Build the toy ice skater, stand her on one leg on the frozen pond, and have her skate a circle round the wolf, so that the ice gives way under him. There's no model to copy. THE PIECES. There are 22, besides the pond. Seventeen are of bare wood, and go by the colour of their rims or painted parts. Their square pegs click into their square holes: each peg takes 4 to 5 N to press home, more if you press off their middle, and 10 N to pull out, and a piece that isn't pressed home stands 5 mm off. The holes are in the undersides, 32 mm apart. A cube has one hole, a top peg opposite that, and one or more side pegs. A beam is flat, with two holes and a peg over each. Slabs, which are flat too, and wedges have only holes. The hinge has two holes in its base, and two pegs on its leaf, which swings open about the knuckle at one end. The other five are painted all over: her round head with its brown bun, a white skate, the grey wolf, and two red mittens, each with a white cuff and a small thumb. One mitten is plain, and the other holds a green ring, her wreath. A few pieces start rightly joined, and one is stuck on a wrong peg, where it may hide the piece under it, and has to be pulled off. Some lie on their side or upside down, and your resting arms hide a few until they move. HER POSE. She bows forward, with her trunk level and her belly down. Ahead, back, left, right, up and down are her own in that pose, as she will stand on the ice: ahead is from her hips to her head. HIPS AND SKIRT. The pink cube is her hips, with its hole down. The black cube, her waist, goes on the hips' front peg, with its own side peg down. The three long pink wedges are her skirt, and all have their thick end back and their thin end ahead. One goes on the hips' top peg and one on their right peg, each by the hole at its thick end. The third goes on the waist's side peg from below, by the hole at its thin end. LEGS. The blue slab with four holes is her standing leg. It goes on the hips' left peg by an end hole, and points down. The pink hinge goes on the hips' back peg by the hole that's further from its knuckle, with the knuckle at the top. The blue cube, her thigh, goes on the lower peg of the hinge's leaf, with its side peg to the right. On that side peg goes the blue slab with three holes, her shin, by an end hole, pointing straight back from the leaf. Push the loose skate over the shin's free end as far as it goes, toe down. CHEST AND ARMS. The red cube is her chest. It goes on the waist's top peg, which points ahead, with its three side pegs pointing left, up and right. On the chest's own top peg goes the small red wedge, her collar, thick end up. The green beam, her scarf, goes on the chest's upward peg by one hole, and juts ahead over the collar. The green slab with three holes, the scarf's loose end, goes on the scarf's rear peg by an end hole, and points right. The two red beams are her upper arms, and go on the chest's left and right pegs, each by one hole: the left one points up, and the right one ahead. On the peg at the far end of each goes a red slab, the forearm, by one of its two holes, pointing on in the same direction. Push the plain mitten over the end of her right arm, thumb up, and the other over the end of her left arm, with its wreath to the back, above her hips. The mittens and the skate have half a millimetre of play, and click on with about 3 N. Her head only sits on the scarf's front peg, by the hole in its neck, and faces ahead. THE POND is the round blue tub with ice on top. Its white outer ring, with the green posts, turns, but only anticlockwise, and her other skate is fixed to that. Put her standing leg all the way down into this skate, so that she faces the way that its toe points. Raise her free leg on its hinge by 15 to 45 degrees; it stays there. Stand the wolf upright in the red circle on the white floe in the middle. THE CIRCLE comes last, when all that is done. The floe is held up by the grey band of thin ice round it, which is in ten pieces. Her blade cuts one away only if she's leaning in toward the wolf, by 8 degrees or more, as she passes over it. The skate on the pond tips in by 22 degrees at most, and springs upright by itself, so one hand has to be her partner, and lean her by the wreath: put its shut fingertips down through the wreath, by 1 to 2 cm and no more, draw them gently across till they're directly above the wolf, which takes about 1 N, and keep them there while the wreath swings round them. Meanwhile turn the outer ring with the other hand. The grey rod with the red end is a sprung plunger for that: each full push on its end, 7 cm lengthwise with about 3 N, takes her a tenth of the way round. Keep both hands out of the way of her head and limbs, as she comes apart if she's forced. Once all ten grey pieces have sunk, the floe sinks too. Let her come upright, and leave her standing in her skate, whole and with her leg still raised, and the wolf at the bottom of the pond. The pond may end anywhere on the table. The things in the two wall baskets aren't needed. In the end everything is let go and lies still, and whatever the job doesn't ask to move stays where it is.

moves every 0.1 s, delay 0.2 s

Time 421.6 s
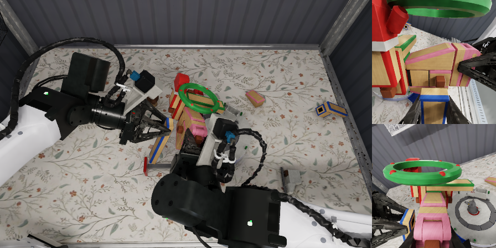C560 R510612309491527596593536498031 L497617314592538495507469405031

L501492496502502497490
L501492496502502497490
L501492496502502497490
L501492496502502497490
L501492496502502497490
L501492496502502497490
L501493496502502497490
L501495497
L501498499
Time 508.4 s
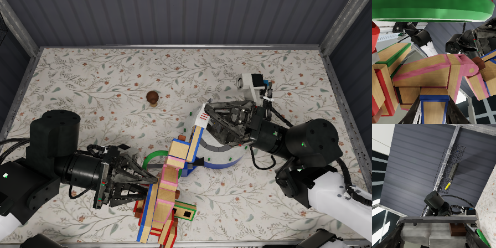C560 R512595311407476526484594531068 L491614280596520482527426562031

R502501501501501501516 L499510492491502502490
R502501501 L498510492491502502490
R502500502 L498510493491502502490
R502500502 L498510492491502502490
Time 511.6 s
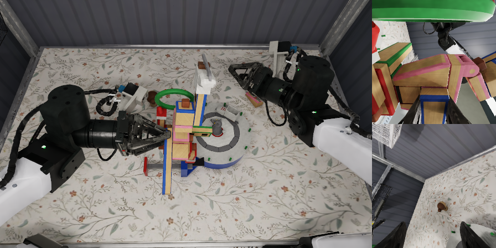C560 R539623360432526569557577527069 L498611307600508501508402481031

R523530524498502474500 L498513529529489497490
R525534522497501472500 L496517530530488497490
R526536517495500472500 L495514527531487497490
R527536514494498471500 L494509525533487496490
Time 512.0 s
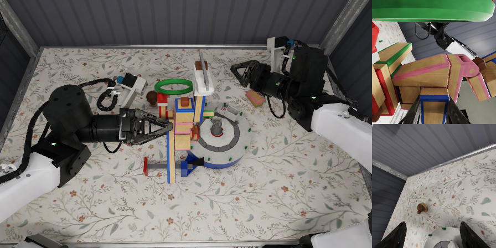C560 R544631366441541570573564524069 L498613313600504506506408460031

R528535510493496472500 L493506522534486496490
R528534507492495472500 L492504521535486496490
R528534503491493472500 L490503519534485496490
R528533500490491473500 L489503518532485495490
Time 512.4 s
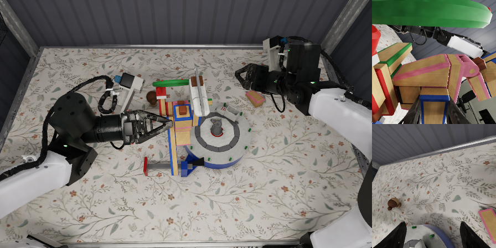C560 R551641371453560565587544522069 L498615317599497510504422437031

R528532497489490474500 L490502515527485496490
R529531494488489475500 L490501513523486496490
R528529491487488476500 L491499511517487497490
R525526490488488479500 L492499511511488497490
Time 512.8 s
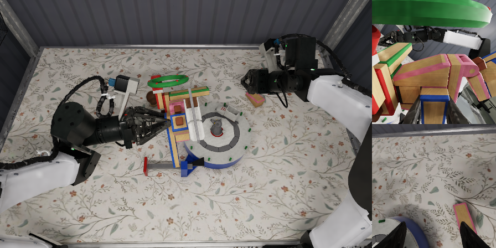C560 R559650372465575556594523527069 L497616319599491513505439421031

R521521489489490483500 L493502511506489498490
R518518488490491486500 L493505512503489498490
R515514489490492488500 L493507512501489498490
R514512491491493490500 L493507512501489498490
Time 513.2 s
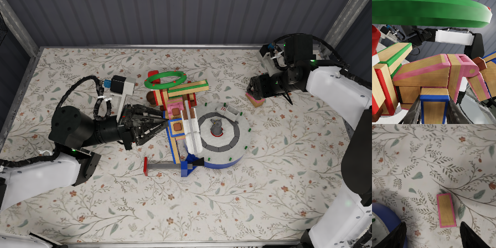C560 R565656370475585546593509535069 L497614319598488513505447415031

R513510492492494492500 L493508512500489499490
R511509492493495494500 L494508513500489499490
R511509492493495494500 L494508513499489499490
R510508492493495494500 L494508513499490499490
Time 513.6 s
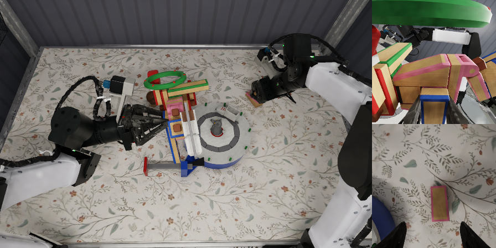C560 R568659369480589540591503541069 L497614318598487513504448415031

R510508493493495495500 L494508513499490499490
R508506493493497496500 L494508513499490499490
R506505494494498498500 L494508513499489498490
R504504495495499499500 L494508513499489498490
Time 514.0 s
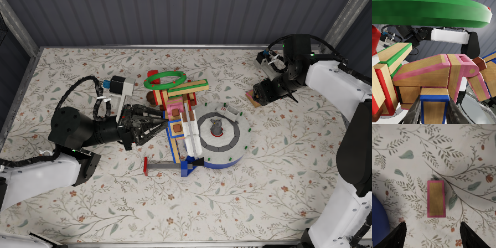C560 R570660368482592536589500545069 L497614318598487513504448415031

R503503495496500500500 L494508513499489499490
R503503496496500500500 L494508512499490499490
R503503496496500500500 L494508512499490499490
R503503496496500500500 L494508512498490499490
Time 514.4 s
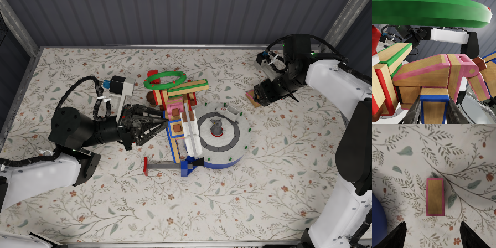C560 R570661367483592535589499546069 L497614319598487513505448414031

R503503496496501500500 L494507512498490499490
R503502497496501500500 L494508512498490499490
R503502497497501500500 L494508512498490499490
R503502497497501500500 L494508512498490499490
R503503496496501500500 L494508512498490499490
R503503496497501500500 L494508512498490499490
R503503496497500501500 L494506512499490499490
R502503496497500501500 L495503511500492499490
R502503496497500501500 L497501509500494499490
R502503496496500501500 L498500507500495499490
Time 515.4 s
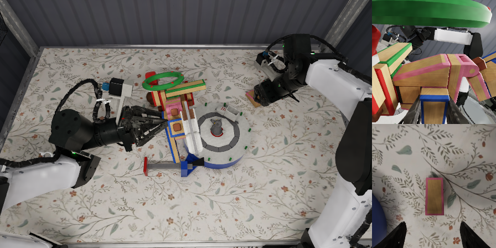C560 R570661367483592535589499546069 L496616320598487518509447416031

R502503496496500501500 L498501506500496499490
R502503496497501501500 L498501505500496499490
R502502496497501501500 L499501505500497499490
R502503496496501501500 L499500505500497499490
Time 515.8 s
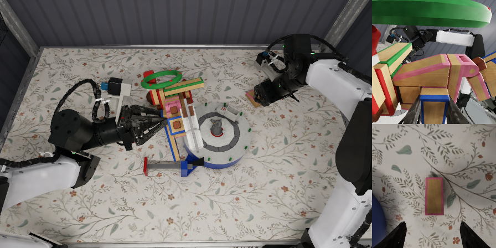C560 R570661367483592535589499546069 L495616321597487519510447416031

R502503496496501501500 L499500504501497499490
R502503496497501501500 L499498504501497499490
R502502496497501501500 L498498504501497499490
R502503496496501501500 L498498504501497499490
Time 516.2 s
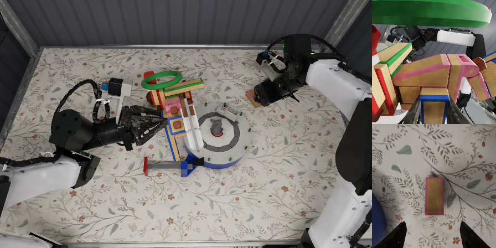C560 R570661367483592534589499546069 L495617321597488519510446416031

R500512500497500501500 L499498504501497499490
R498520503497499501500 L499498504501497499490
R498520503497499501500 L499498504501497499490
R497522503497499501500 L499498504501497499490
R496519503 L499498504501497499490
R495519504 L499498503501497499490
R497516501 L499499502
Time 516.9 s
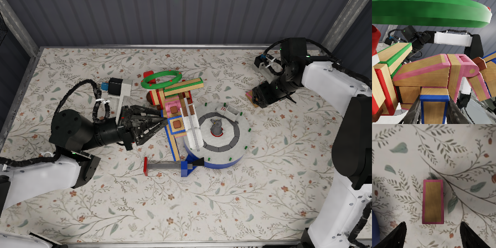C560 R570666369483593534589499546069 L495617321597487521511446416031

R497515500
R496514500
R496515499497500501500
R496517499496500501500
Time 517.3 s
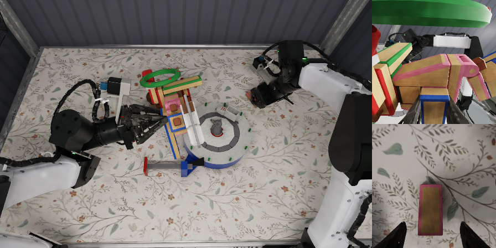C560 R570669371483592535589499546069 L495616322597487522512447416031

R495517498496500501500
R495515498497500501500
R495511498
R495508498
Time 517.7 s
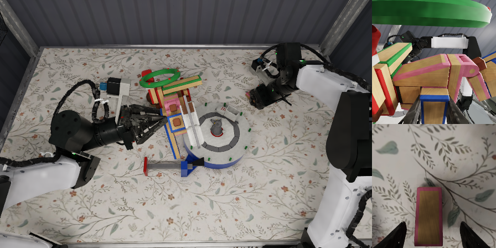C560 R570672372483593534589499546069 L495616322597486522512447416031

R496508496497500501500
R496509495496500501500
R496509494496500501500
R496509494496500501500
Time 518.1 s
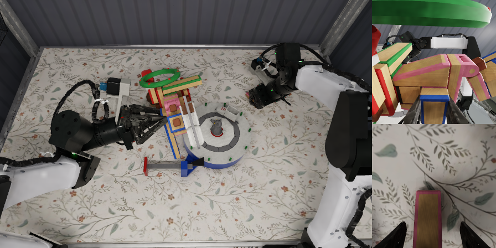C560 R570672372483592535589499546069 L495616322597486522512447416031

R496508494496500501500
R496508494496500501500
R496508494496500501500
R496508494496500501500
R496508494496500501500
R496508494496500501500
R497506495497500501500
R498503496
R499501496
R499501496
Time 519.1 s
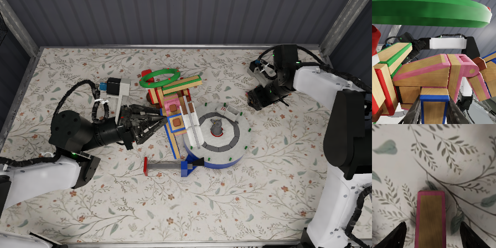C560 R569674372483593533588499547069 L495616322597486522512447416031

R499501497
R499501496
R499501496
R499501496
R499501496
R499501497
R499501497
R499501497
R499500497
R499500498
R499500498499500501460
R499501498499500501460
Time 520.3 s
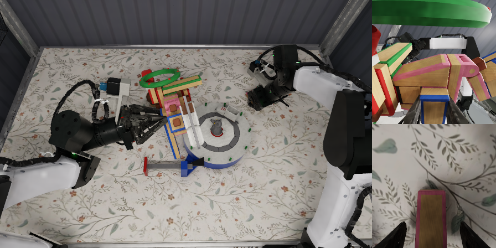C560 R569674372483593533589500546069 L495616322597486522512447416031

R499500498499500501460
R499500498499500501469
R499500498499500500470
R499500498499500500471
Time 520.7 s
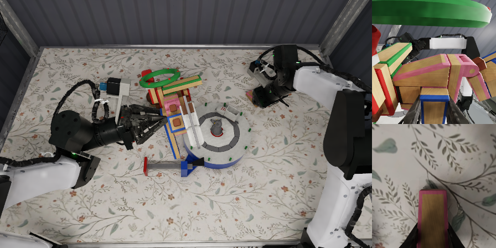C560 R569674371483593533589500546031 L495616322597486522512447416031

R499500498499500501471
R499489499
R499478499
R494460497499503504490
R488443498501506508490
R478439495502509515490
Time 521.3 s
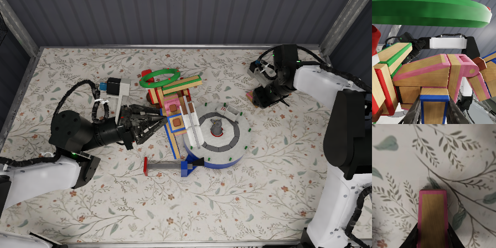C560 R569673370483594530589501546031 L495616322597486522512447416031

R471439492502512520490
R467445490502514523490
R466452489500515525490
R466458486498514526490
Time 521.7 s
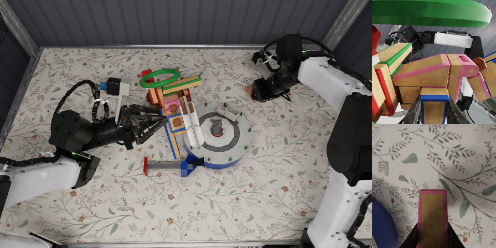C560 R563661369474591532592514536031 L495616322597486522512447416031

R466460485497514527490
R466459485497514527490
R465456486497513527490
R465453486497512528490
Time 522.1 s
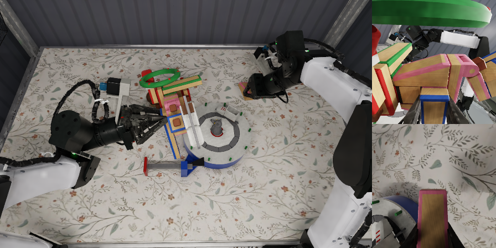C560 R554654364459586531591536520031 L495616322597486522512447416031

R466452486496511528490
R468452483495510528490
R468452482494510528490
R469452479492508527490
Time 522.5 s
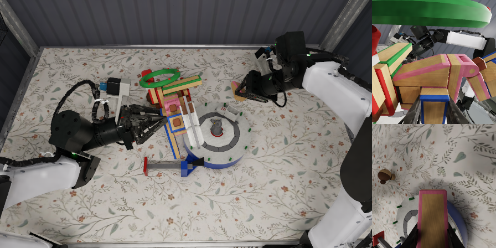C560 R545647358445577531582557504031 L495616322597486522512447416031

R469451478491507527490
R471451477490506527490
R472453474489505527490
R474453472488504526490
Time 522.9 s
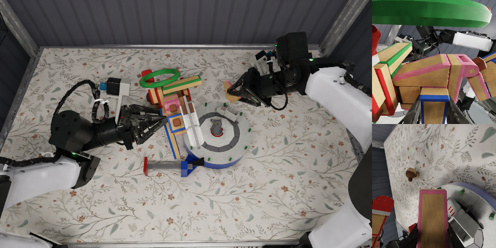C560 R536638352431567528567574488031 L495616322597486522512447416031

R475452471488503526490
R476452470487502525490
R478452468487501525490
R479453467486499524490
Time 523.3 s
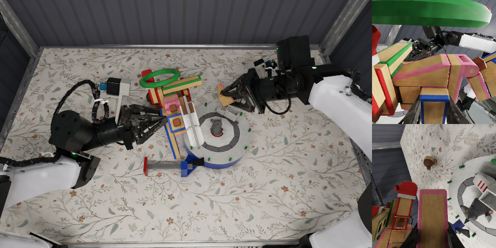C560 R529630343420555522548582471031 L495616322597486522512447416031

R480454465485498523490
R477459469488497520490
R477466473491496516490
R478471478495496513490
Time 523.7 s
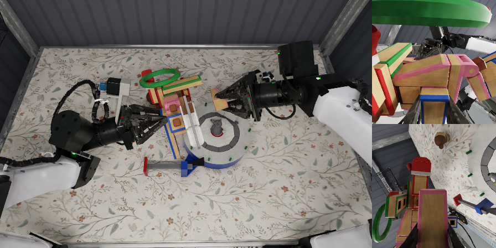C560 R523622334411542515532583454031 L495616322597486522512447416031

R482474483497497510490
R488476488500498509490
R490477491503499507490
R491480493505499506490
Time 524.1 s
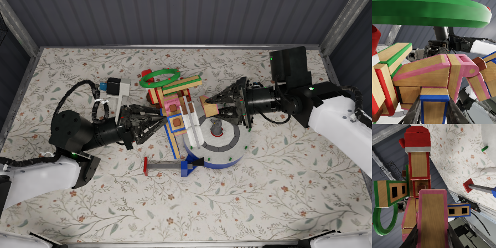C560 R517620328407537509526580446031 L495616322597486522512447416031

R490481494507498505490
R490482495507499505490
R491483497508499504490
R492484497508500504490
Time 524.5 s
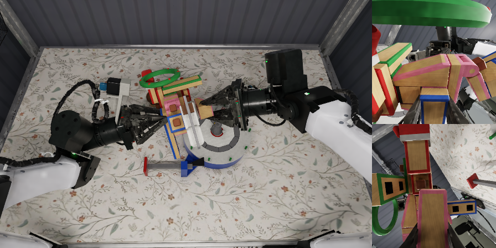C560 R514619327406535508525579444031 L495616322597486522512447416031

R495483499508500503490
R498484500508501503490
R500484501509501502490
R500484501509501502490
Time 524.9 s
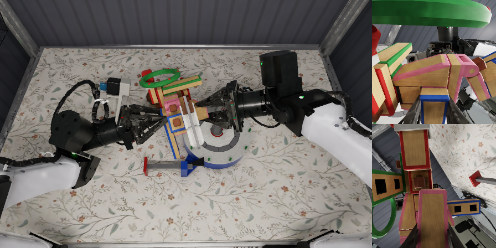C560 R512619326406534507524579444031 L495616322597486522512447416031

R500484501509500502490
R500484500509500503490
R501484500509500503490
R501484500508500503490
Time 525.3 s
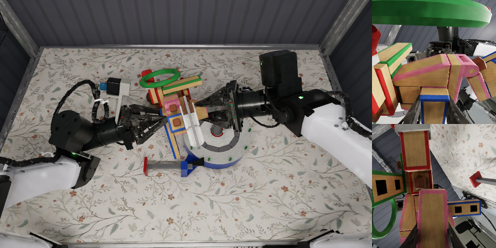C560 R511619326406534507524579444031 L495616322597486522512447416031

R501484500508500502490
R501484500508500502490
R501484500508500502490
R501484500508500502490
R501484500508500502490
R501485500508500502490
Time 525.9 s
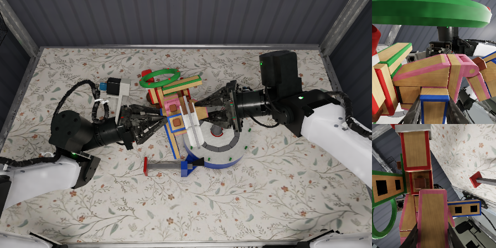C560 R511619326406533508524579444031 L495616322597486522512447416031

R500488501507500502490
R500493502505500501490
R499497503503500501490
R500498502
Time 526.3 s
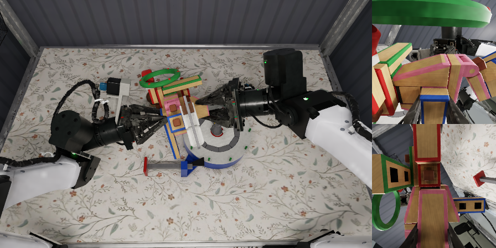C560 R512615325406532509523582448031 L495616322597486522512447416031

R500498502
R500498502
R500498502
R500498502
